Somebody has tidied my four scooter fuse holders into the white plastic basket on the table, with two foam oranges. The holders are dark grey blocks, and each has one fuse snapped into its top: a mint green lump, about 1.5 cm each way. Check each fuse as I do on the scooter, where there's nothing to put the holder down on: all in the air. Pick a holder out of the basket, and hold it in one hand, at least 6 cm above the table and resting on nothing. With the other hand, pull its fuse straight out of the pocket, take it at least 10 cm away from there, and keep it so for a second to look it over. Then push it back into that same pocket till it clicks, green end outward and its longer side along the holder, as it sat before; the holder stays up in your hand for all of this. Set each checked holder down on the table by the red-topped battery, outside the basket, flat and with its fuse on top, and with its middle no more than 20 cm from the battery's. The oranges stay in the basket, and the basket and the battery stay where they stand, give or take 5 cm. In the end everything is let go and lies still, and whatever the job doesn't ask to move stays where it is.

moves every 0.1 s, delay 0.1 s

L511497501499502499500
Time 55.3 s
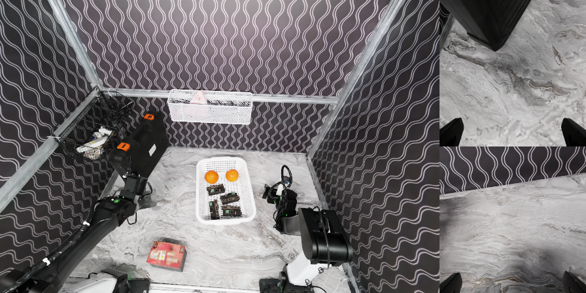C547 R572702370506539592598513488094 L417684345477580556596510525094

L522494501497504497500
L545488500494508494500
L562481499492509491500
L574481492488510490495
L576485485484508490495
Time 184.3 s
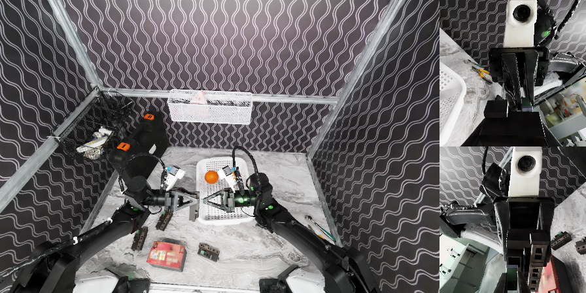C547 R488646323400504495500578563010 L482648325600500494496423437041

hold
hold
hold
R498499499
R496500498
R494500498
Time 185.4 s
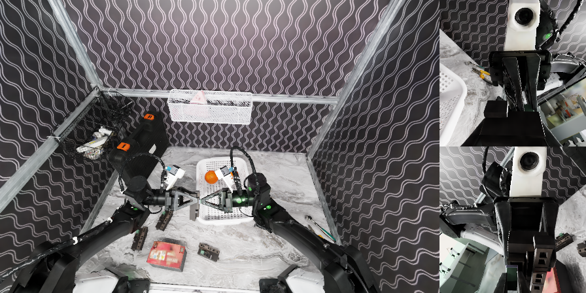C547 R486646323400503495499577563010 L482648326600500495497423436041

R498501505499503500491 L500499497500502500490
R499502509499504500491 L501499495500503500490
R499502510499504500491 L501499495500503500490
R500502512499505499491 L501499493500504500490
R501503514498507499491 L501499492501505500490
R501503516498508499491 L502499490501505500490
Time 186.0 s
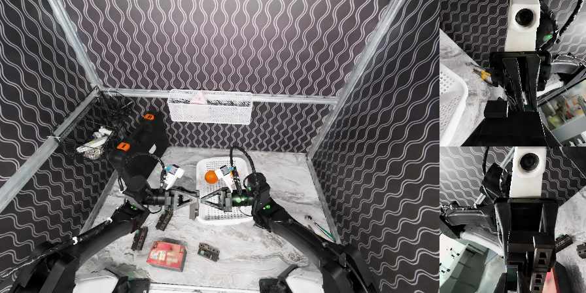C547 R486646323400503495499577564010 L482648326600500496497423436041

R502504519498509499491 L502499489501506500490
R503504522498510499491 L502499487501507500490
R502504521498510499491 L502499487501507500490
R502504519498509498491 L502499487501507500490
R502504519498509498491 L502499486501507500490
R502504519498509498491 L503499486501507500490
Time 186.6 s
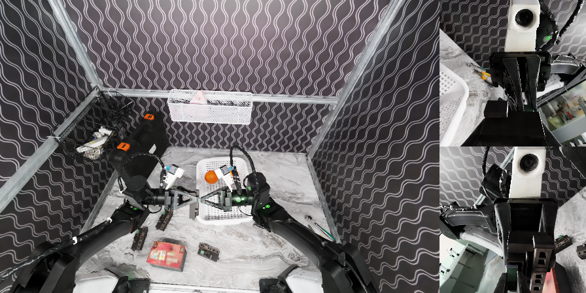C547 R486646324400503495499577564010 L482648327600499497498423436041

R502504518498509498491 L503499486501508500490
R502504518498509498491 L503499485501508501490
R502504517498509498491 L503499485501508501490
R502505517498509498491 L503500485501508501490
R502505517498509498491 L502500485500508500490
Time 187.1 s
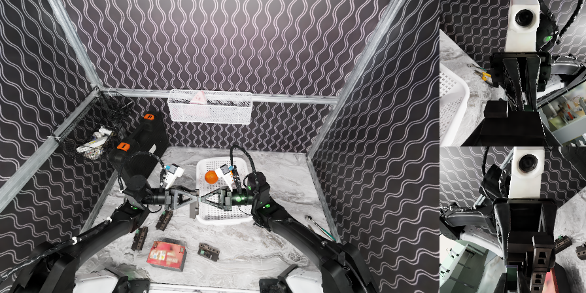C547 R486645324400503495499577564010 L482648327600500497498424435041

R502505517498509498491 L502500484500508500490
R502505517498509498491 L502500484500508500490
R502506520498510498491 L502500483501509500490
R503506523498512498491 L502500481501510500490
R503506524498513498491 L502500480501510500490
R503506523498512498491 L502500480501510500490
R503506520498511498491 L502500482501509500490
R503506520498511498491 L502500482501509500490
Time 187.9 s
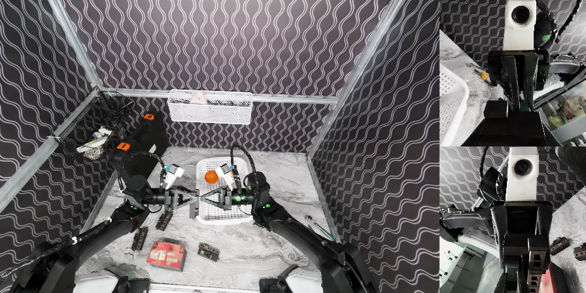C547 R486645325400503497500577564010 L482647327600500497497424435041

R503506520498510498491 L502500482501509500490
R503506520498510498491 L502500482501509500490
R503506520498510498491 L502500482500509500490
R503506520498510498491 L502500482500509500490
R503506520498511498491 L502500482501509500490
R501506517498510498491 L503501483500509500490
R499507514498510498491 L503501484500508500490
R497507512498509498491 L504501484500508500490
R496507510498509498491 L505501485500508500490
R495507508498509498491 L505501485500507500490
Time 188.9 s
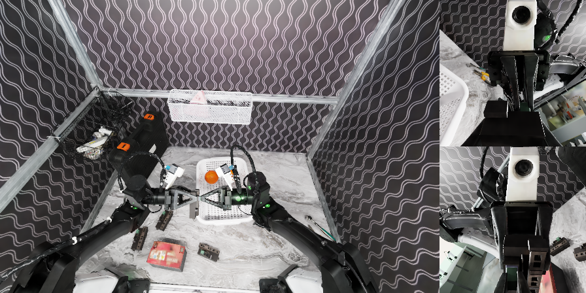C547 R486645325400503498501577564010 L482647327600499497497424435041

R494508506497508498491 L506502486500507501490
R495508506497508498491 L506502486499507501490
R496508505497507498491 L506502488499506501490
R495508502497506497491 L506502488499506501490
R494508501497505497491 L507502489499505501490
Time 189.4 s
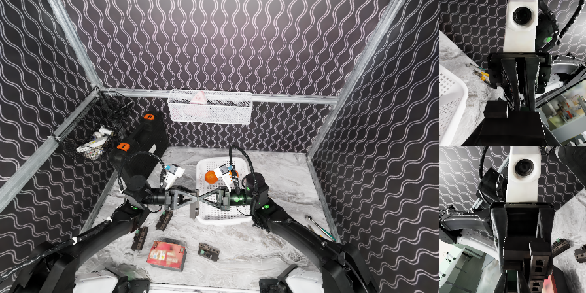C547 R485645325400503499502577564010 L482647326600499496497424435041

R495508501497505498491 L507502488499506501490
R495509501498504498491 L507502488499506501490
R495508501498504498491 L507502488499506501490
R495508501498504498491 L507502488499506501490
R495508501498504498491 L507502488499506501490
R495508501498504498491 L507502488499506501490
R495508501498504498491 L507502488499506501490
R495508501498504498491 L507502488499506501490
R497506501498503499491 L505501491499504500490
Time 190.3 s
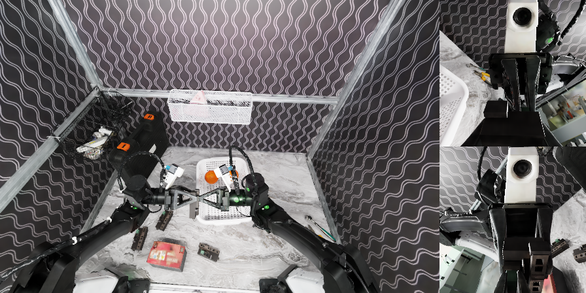C547 R485645325400503500503577564013 L482647327600499496497424435041

R498503501499501499491 L503500495499502500490
R499502501 L502500497500501500490
R500500501500500500491 L500499499
R500500500500500500527
R500500500500500500527
R500500500500500500520
L499499502
L499499502
L499499502
R503500499501500500540 L499500502
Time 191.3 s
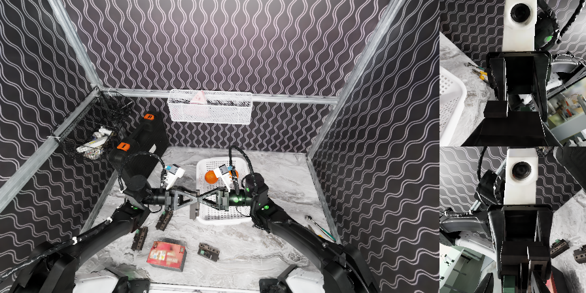C547 R484645325400503500503577564036 L482647326600499495496424435041

R505500497502499501540
R507505496502500501528
R508509494502501501509
R508515492501502501500
R508517490
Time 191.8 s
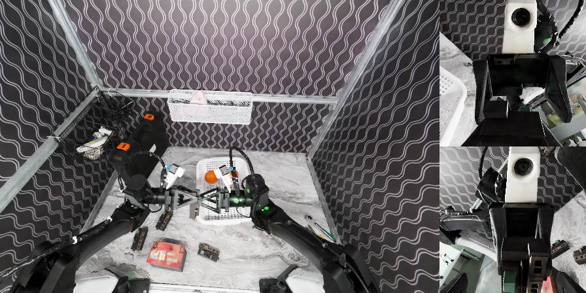C547 R485647324400502500502576565084 L482647326600499495496424435041

R504514491501503501500
R502511493
R496507494500502501500
R492504496
R488504497
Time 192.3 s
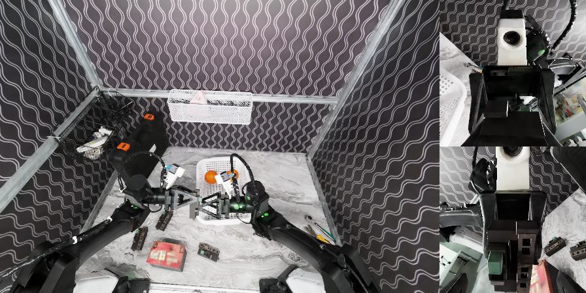C547 R484650322400501502503575566084 L482647326600499495496424435041

R485506499498501499500
R487507497497500498500
R489503495498498499500
R494501497
R497502499
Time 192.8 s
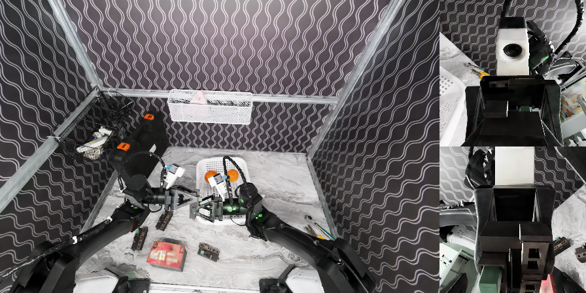C547 R479652320400503501502576565084 L482647326600499495496424435041

hold
hold
hold
R500500499499500500460
R500500499499500500460
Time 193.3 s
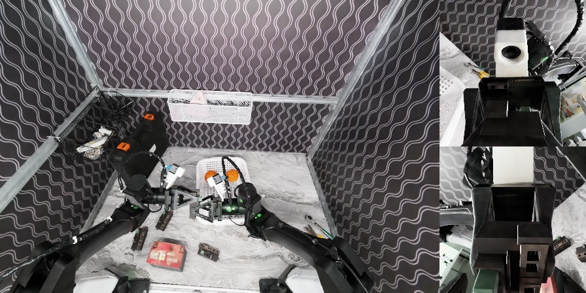C547 R479652320400503500503576564054 L482647326600499495496424435041

R500500499499500500460
R501500499499500500460
R501500500500500500460
R501500500500500500460
R501500500500500500460
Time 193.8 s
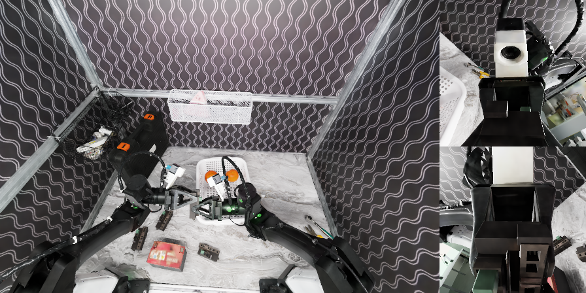C547 R479652320400503500503577564041 L482647326600499495496424435041

R501500499 L500501500500499500518
R501500500 L500501500500499500518
R501501500 L500501500500499500516
R500501499
R500501499
R501500500
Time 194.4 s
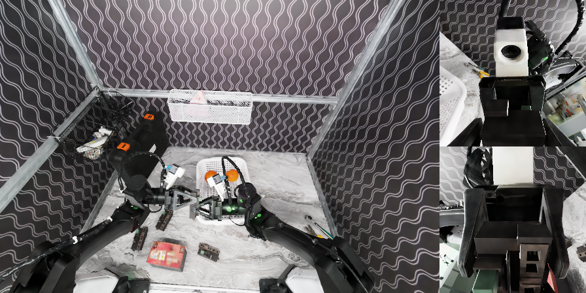C547 R479652320400503500503577564041 L482647326600499495496424435057

R507500501497501498490 L495500500500499500525
R514500502494502496490 L490499500500500500525
R505500504484505489490 L478499502500498500512
R494500506476507483490 L468498505501497500500
R481505505471510476490 L458498508501493500500
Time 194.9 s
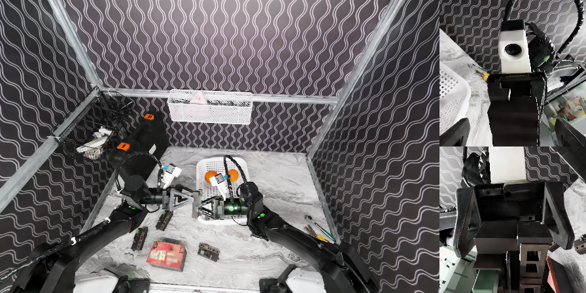C547 R480652321401510503510583555041 L477648329600499501500424435081

R477513503468512470490 L453497511501491500500
R477532501466514463490 L450497513500488500500
R480547501465516457490 L449498514500487500500
R483559500469517452490 L451499514500487500500
R485562498473517449490 L452499514499487500500
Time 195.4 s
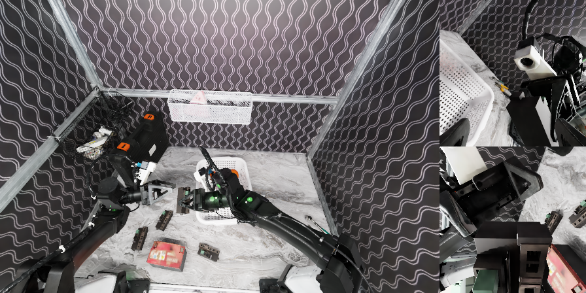C547 R465655322414551506552584518041 L453647338597499525516424436081

R487567498479516447490 L456499513499487500500
R490570497484515446490 L458499513500488500500
R496576496489513446490 L462499511500489500500
R501579495493511446490 L465500511499490500500
R510585493495508447490 L469502511498491500500
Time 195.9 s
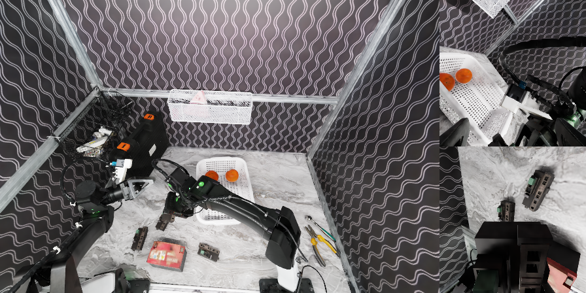C547 R451678322457590502590543497041 L436646345589498545528425440081

R516589493497506449490 L472502511498492500500
R525586492497504457490 L475501510498494500500
R530579493497503466490 L478500510499494500500
R531560494498502476490 L482499508500496500500
R524544497499501485490 L485497507500497501500
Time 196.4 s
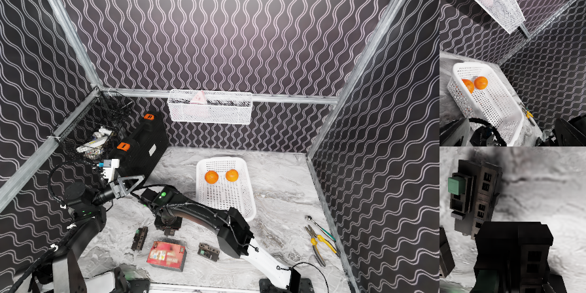C547 R451706321492600499599507493041 L428648348585499553534424445081

R517534498500501490490 L489496505
R512530499500501493490 L492495504
R509523499500501495490 L495497503
R509521499500501495490 L497498503
R510516498500500494490 L498498502
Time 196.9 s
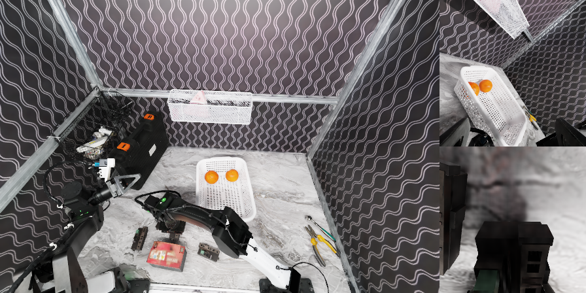C547 R453715321496600499600504493041 L425647349583499556535424445081

R510511498499500494490 L498497502
R511510498499500494490 L498497502
R512510497499500493490 L498498502
R512510497499500493490
R513510497499500493490
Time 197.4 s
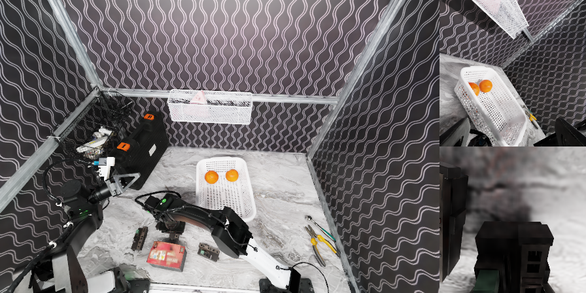C547 R453715321495600500600505493041 L425647350584499555535424445081

R512509497499500493490
R511507497499500494490
R509505497499500496490
R505502498
R504501498
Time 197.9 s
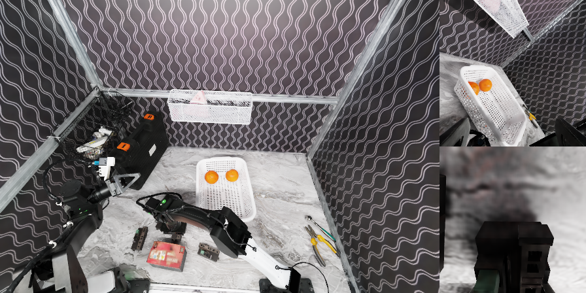C547 R455717321499600499600500493041 L425647350584499554535424445081

R503501498
R503501498
R502499500
R500498501500500500490
R500498501500500500516
R500498501500500500516
R500498501500500500515
R498498501
R497498502
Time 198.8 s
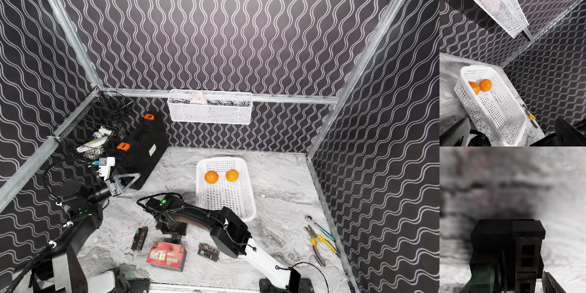C547 R456717320501600499600499493056 L425647350584499554535424445081

R496498502
R496497502
R496495502
R497490502
R498486501
R499476500
R500466500
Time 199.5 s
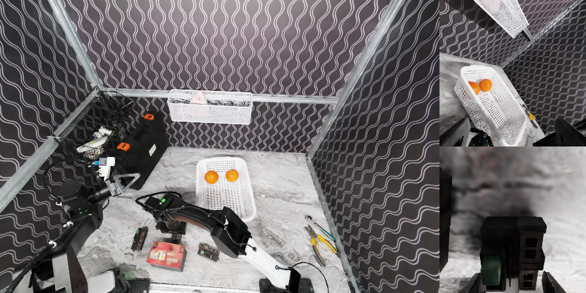C547 R454711321499600500600501493056 L425647350584499554535424445081

R500456500501500503500
R504453498501500504500
R507456497502500504519
R504448498503500508519
R499447500504500509509
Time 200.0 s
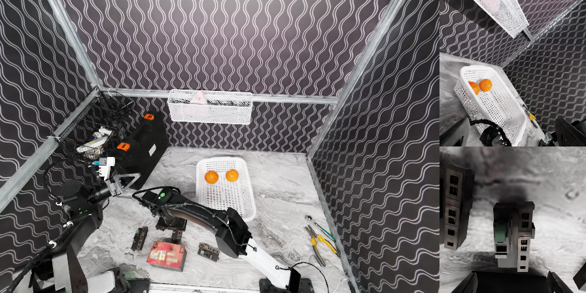C547 R455700321496600501600504493075 L425647350584499554535424445081

R497452500503500508500
R498467500502500506500
R501480498
R503490497
R502490498
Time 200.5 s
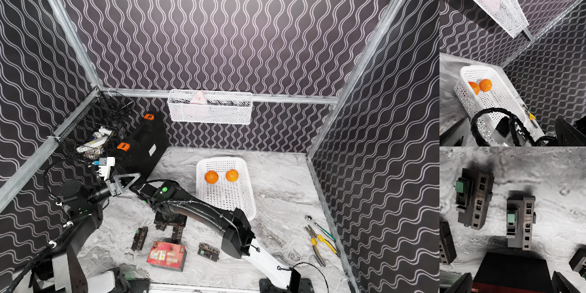C547 R454692321492600503599508493075 L425647350584499554535424445081

R501490498
R501490498
R500489498
R499489499
R498491500
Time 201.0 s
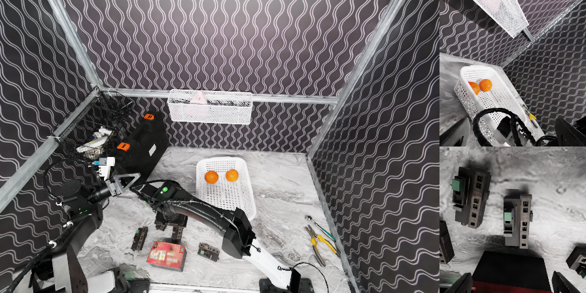C547 R455690321491600504599509493075 L425647350584499554535424445081

R498496499
hold
hold
hold
hold
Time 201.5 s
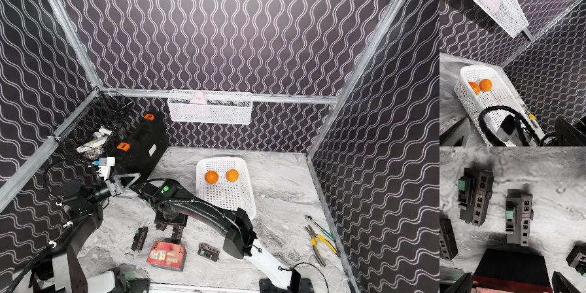C547 R455690321491599504599510493075 L425647350584499554535424445081

hold
hold
hold
hold
hold
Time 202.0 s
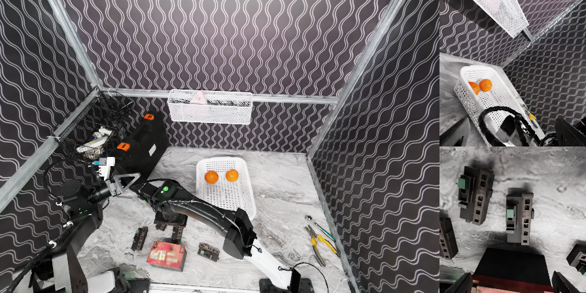C547 R455690321491599503599510493075 L425647350584499554535424445081

hold
hold
hold
hold
hold
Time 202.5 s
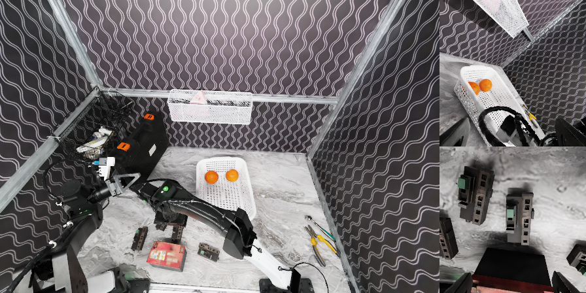C547 R455690321491599503599510493075 L425647350584499554535424445081

done
